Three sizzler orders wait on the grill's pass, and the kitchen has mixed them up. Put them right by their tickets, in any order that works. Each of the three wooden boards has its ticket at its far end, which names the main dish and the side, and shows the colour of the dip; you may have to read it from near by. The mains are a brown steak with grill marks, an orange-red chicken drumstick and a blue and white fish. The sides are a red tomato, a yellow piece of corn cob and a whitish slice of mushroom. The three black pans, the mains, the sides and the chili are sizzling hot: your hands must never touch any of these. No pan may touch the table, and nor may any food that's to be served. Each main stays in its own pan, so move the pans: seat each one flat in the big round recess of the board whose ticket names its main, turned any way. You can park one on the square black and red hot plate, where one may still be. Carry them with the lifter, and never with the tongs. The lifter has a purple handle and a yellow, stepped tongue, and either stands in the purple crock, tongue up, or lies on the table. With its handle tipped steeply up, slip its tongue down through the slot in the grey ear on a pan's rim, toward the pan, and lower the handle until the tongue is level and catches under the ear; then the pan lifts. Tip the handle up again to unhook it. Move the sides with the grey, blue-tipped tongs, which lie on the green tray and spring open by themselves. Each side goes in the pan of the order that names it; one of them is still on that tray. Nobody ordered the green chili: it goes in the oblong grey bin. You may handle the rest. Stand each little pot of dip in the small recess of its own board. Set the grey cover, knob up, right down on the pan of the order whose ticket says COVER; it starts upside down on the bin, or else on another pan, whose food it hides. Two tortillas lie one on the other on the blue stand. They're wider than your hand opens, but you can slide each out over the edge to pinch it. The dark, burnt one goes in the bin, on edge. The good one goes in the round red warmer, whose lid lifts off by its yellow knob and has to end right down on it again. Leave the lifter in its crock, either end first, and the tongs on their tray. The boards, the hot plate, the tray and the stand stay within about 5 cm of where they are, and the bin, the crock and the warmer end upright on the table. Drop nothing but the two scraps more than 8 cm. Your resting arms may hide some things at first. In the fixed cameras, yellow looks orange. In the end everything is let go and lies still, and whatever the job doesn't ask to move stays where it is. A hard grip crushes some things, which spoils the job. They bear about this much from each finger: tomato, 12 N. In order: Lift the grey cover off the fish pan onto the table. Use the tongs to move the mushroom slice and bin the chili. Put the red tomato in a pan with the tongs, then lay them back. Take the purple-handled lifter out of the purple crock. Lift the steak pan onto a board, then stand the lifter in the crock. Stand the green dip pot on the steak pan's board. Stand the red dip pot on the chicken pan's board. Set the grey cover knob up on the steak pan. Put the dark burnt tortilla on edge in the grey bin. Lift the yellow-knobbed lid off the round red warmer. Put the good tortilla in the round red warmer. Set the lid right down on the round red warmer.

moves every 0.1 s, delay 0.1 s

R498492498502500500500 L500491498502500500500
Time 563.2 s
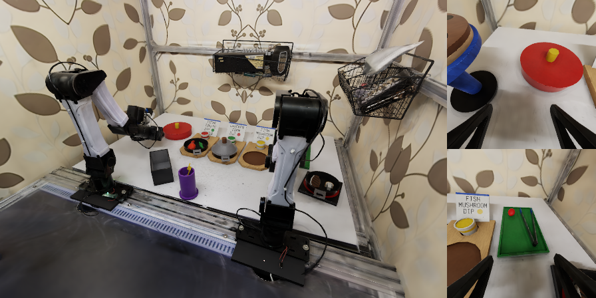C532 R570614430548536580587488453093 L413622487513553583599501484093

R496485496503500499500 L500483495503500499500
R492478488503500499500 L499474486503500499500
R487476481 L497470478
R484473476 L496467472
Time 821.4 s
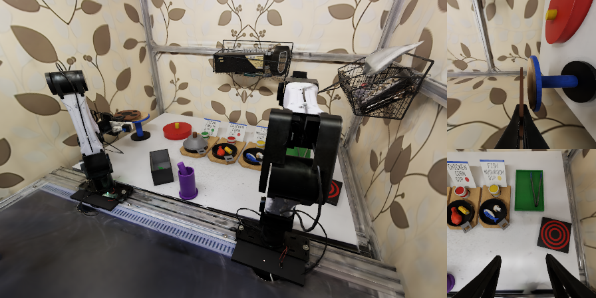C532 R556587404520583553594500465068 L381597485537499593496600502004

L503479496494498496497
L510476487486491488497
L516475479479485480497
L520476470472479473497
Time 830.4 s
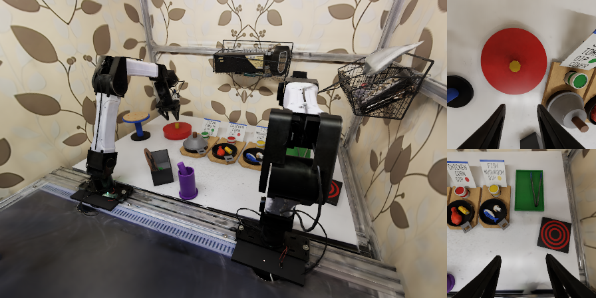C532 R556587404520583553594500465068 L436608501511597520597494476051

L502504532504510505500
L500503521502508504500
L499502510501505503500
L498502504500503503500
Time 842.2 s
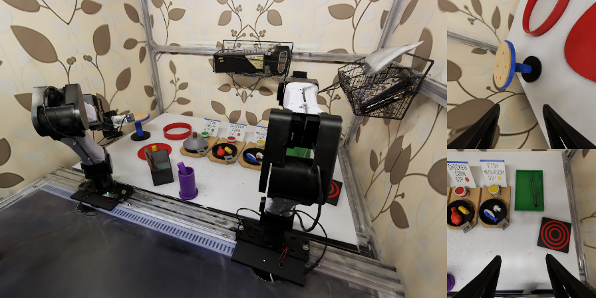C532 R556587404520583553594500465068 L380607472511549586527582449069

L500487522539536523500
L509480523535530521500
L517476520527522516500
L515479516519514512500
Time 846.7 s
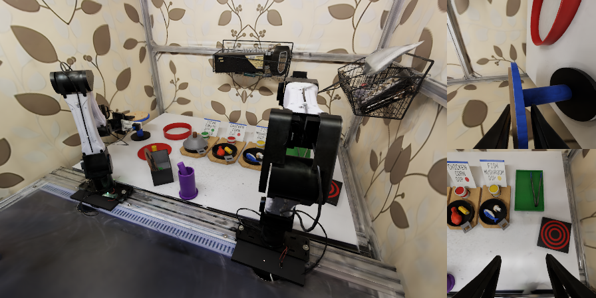C532 R556587404520583553594500465068 L386607497538519591492598483031

L493506482498495500500
L492506478497495499500
L492505478497495499500
L493505478497496499500
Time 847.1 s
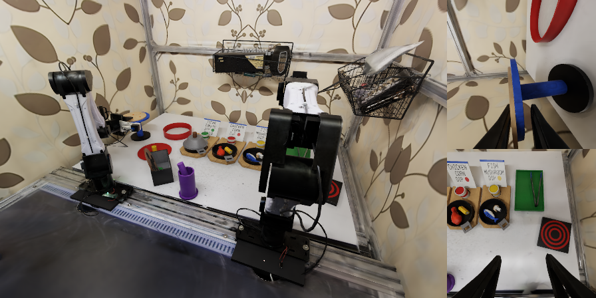C532 R556587404520583553594500465068 L384607494534519592492598483031

L494506478498496499500
L496506480498497499500
L497506482498497499500
L499505486
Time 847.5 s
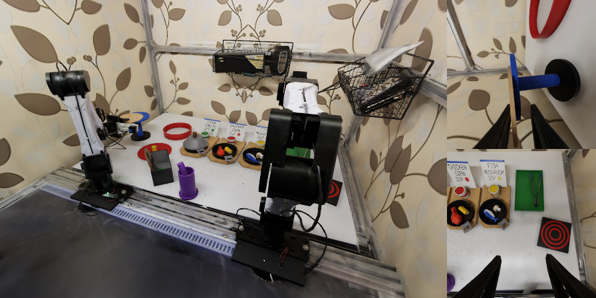C532 R556587404520583553594500465068 L382607489529519594493598483031

L500506489497500499500
L501506492497500499500
L501506492
L501505493498500499540
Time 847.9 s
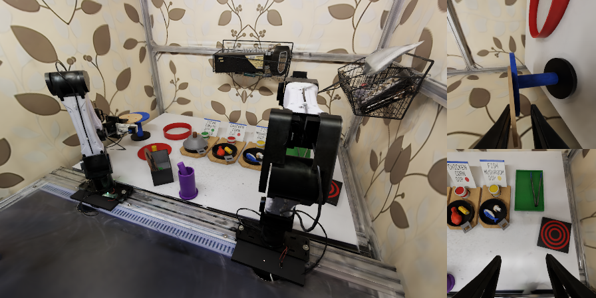C532 R556587404520583553594500465068 L382607488528519594493598483031

L502505493498501499540
L502499496500501500522
L501490501504502502500
L501488502505502502500
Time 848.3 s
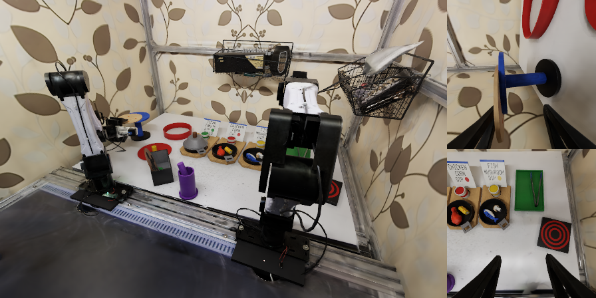C532 R556587404520583553594500465068 L381612486527524593497597476071

L501489502505502502500
L502491502504502502500
L501490501505503502500
L500491500505504501500
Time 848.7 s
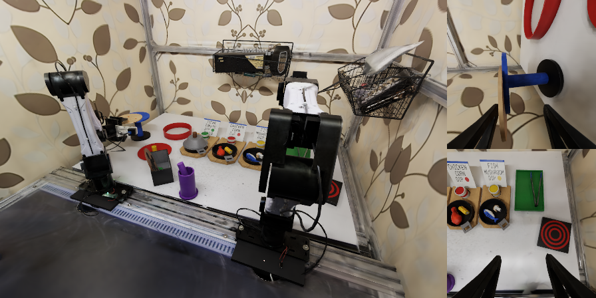C532 R556587404520583553594500465068 L382610486528523593496597477071

L498490498507507500500
L498489496509509498500
L500489498510508497473
L503487501512507496473
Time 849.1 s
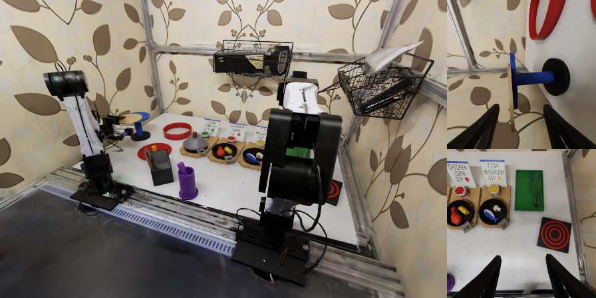C532 R556587404520583553594500465068 L380607484532516593495599484065

L505485503511506496485
L504486503510504496500
L502488502507502497500
L501493502504501498500
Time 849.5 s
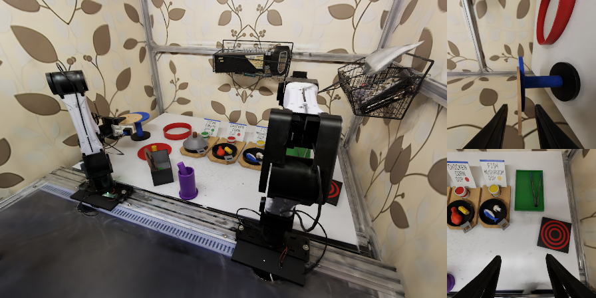C532 R556587404520583553594500465068 L381604485538506592497600495045

L500497502
L499501502
L499503502499499497460
L499504502499499497460
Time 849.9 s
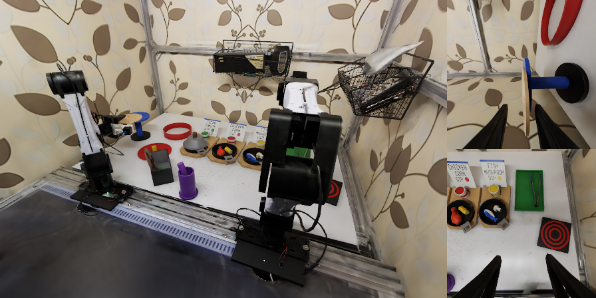C532 R556587404520583553594500465068 L382602485539503592497600498034

L499504502498499498477
L498503502
L498501502
L499501501
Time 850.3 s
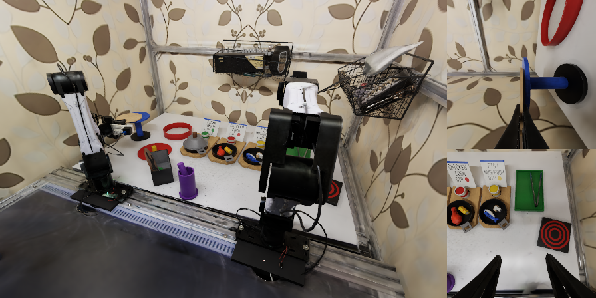C532 R556587404520583553594500465068 L382603485539503592499600498004

hold
hold
hold
hold
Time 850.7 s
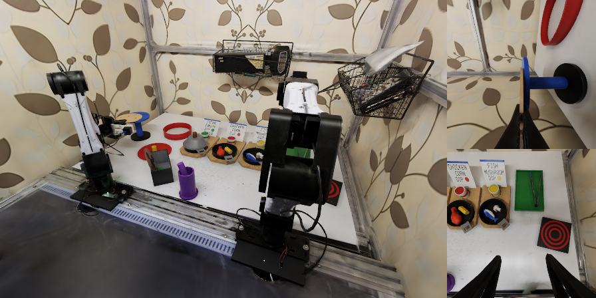C532 R556587404520583553594500465068 L381603485538503592499600497004

hold
L500491499503500502497
L500482499506500504497
L501475498507500504497
L502472498507500504497
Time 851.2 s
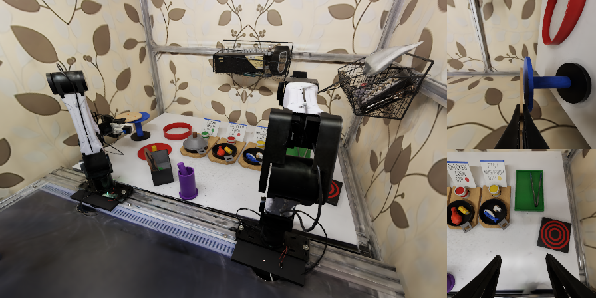C532 R556587404520583553594500465068 L381600485538502592498600499004

L504475500501500502497
L506480502496500499497
L520479509491500499497
L533480515487499500497
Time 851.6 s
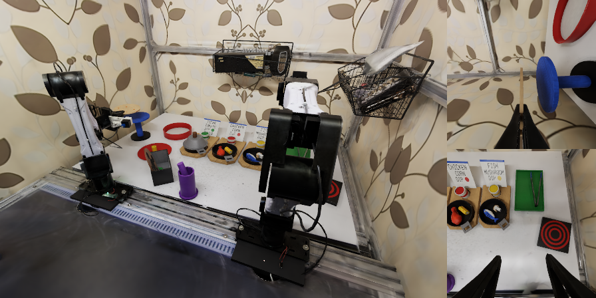C532 R556587404520583553594500465068 L383590485538499593495600503004

L544482520483498501497
L544486522480496502497
L541506526475493503497
L539523527472492504497
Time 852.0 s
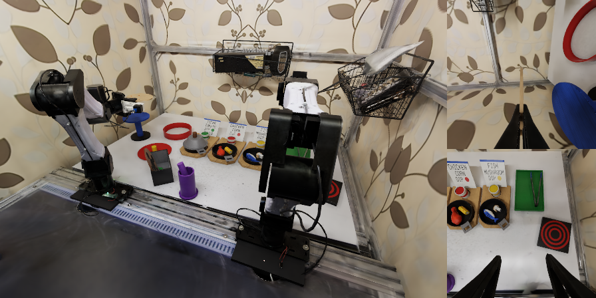C532 R556587404520583553594500465068 L400577491542507590493600496004

L538536525473491506497
L537539524476492507497
L537542524480492508497
L538541524484493507497
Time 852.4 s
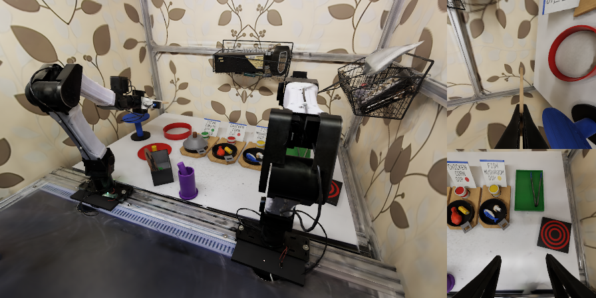C532 R556587404520583553594500465068 L417585498539532587488595471004

L535540523487493506497
L532537522490494505497
L522530519494494503497
L516525517497495501497
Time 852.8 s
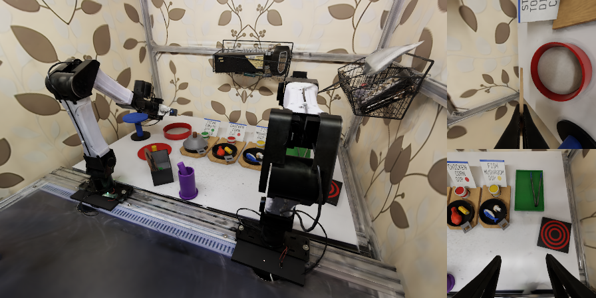C532 R556587404520583553594500465068 L430600503533549581481587454004

L507519512500496500497
L505513512503498499497
L504504511506499497497
L505502509506500497497
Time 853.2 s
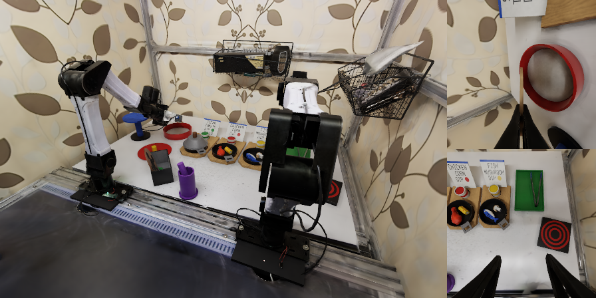C532 R556587404520583553594500465068 L432609505528555579481584449004

L505501506505501497497
L504501505504501498497
L504500504503501498497
L504501504503501498497
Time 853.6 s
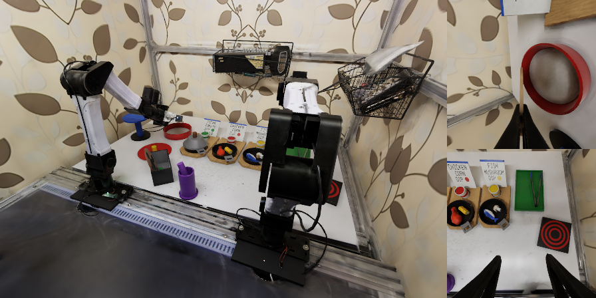C532 R556587404520583553594500465068 L432609506528552580482585451004

L504501503
L504502503
L504502502
L503500502
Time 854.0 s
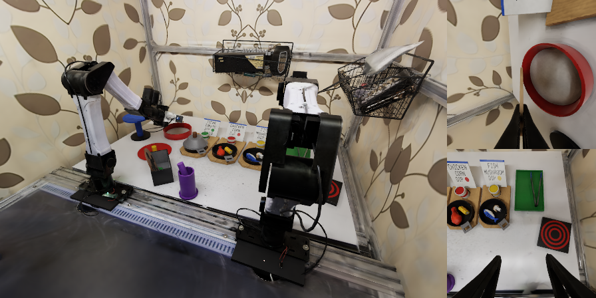C532 R556587404520583553594500465068 L432609506528551581482586452004

L503498501
L503498500
L502499500
hold
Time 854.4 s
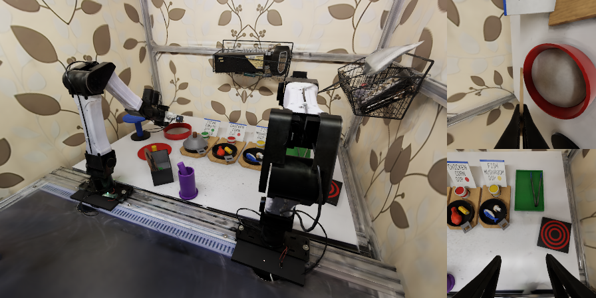C532 R556587404520583553594500465068 L432609507529550582483587453004

hold
hold
hold
hold
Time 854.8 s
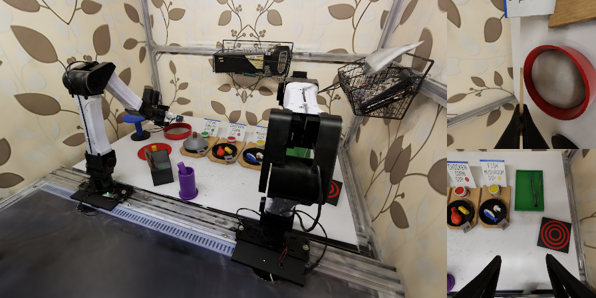C532 R556587404520583553594500465068 L433609507530550581483587453004

L500503499
L501505499
L502510498
L503514498
L502516498
L502515500
L500511501
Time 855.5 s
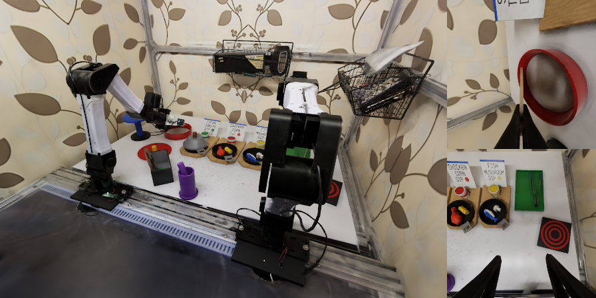C532 R556587404520583553594500465068 L434614505531552580482586452004

L499509502
L498506502
L498505503
L498503503
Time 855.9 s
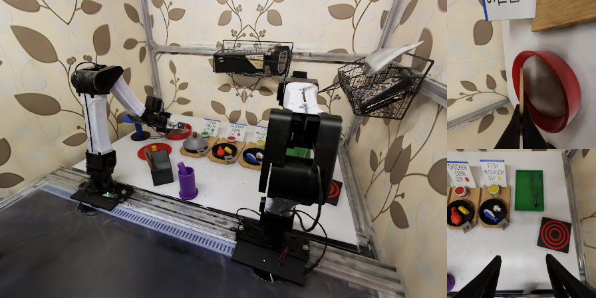C532 R556587404520583553594500465068 L434618505531552580482586452004

L498502502
L498501501
L497500501
L498500501
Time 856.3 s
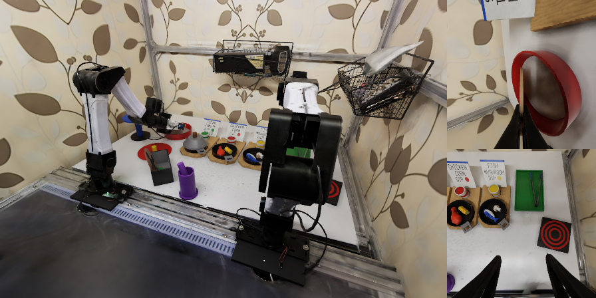C532 R556587404520583553594500465068 L435619505531551580482586453004

L497501501
L498501501
L498501501
L498501500
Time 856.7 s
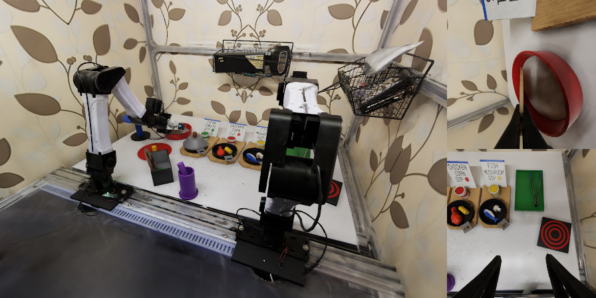C532 R556587404520583553594500465068 L435619506531550581483587453004

L498500500
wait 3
L499501501498500501497
L499501501497499502497
L500503501493500503537
L501503503489500504537
L502503504485500506524
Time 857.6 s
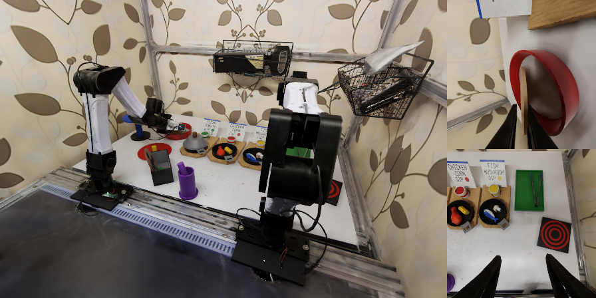C532 R556587404520583553594500465068 L434620506529553580481585450027

L503505503481501507500
L503511500476501508500
L502518496472501509500
L501523490470501510500
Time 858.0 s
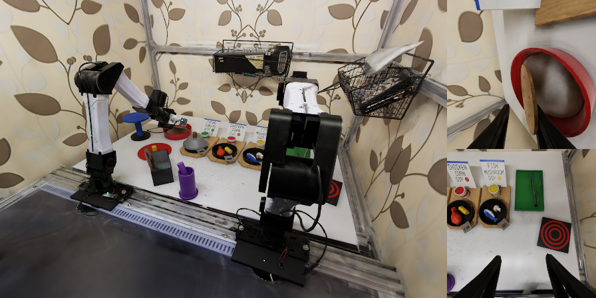C532 R556587404520583553594500465068 L435617510525564572477576440040

L499523485470501510500
L497520478474501508500
L495515474479501506500
L494511471484501505500
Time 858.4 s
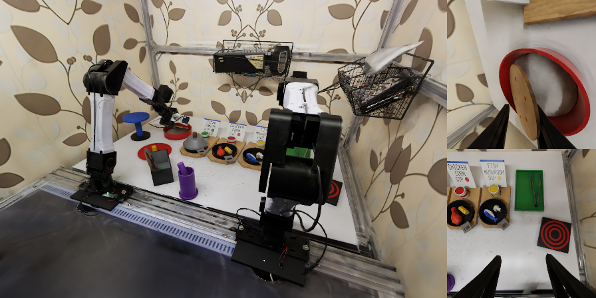C532 R556587404520583553594500465068 L435621510519580556473559424040

L495506474487502504500
L497494481493502501500
L499483486497502500500
L501470491501502498500
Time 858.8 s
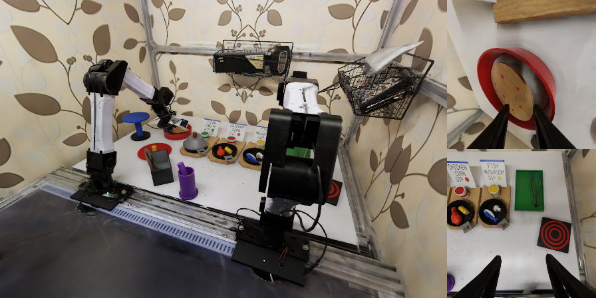C532 R556587404520583553594500465068 L433625504515587547470549418040

L502460494504502497500
L502462495501502498500
L502468494497502500500
L502476494495502500500
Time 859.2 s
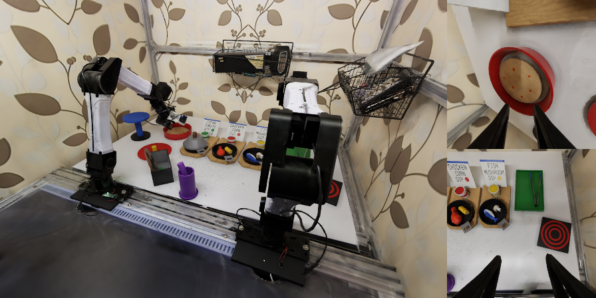C532 R556587404520583553594500465068 L433618504516586549471551419040

L501482492494502501500
L500490490494502501500
L501493491495502500500
L502494492497502500500
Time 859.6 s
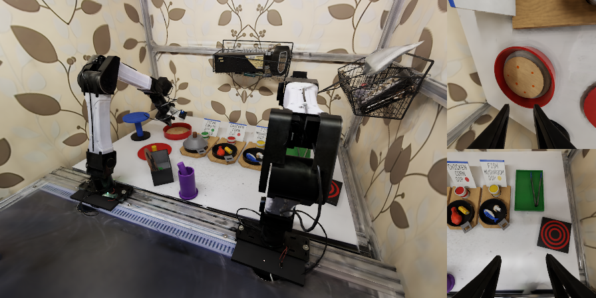C532 R556587404520583553594500465068 L433614504515587546470548418040

L502494494
L503493495
L503493497
L504493498
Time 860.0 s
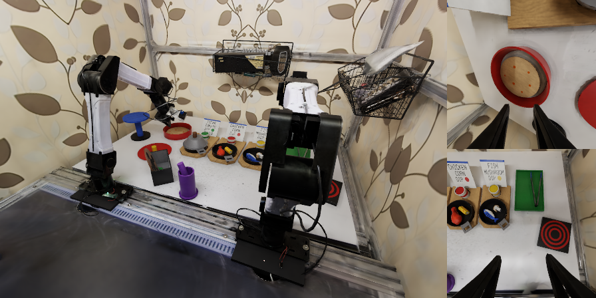C532 R556587404520583553594500465068 L432614502514589544470546417040

L503494499
L502495499
L502495500
L501495501
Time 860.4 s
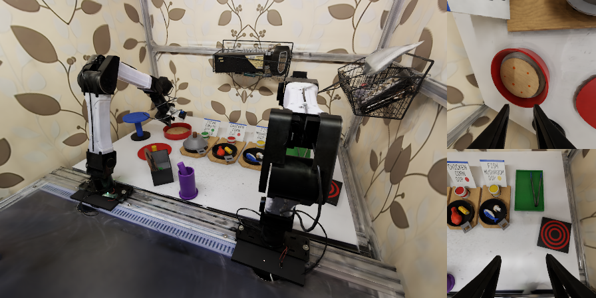C532 R556587404520583553594500465068 L433613502515589543469546417040

L501497501
hold
hold
hold
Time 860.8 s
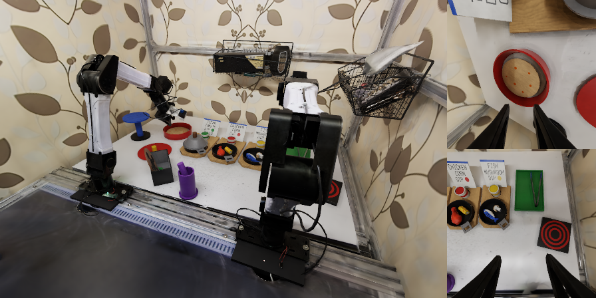C532 R556587404520583553594500465068 L433612502516589544469546417040

L499493499501497498500
L499486498502495497500
L496486492500489495512
L494491486498484493512
L490500477493476491507
L486508468489470490500
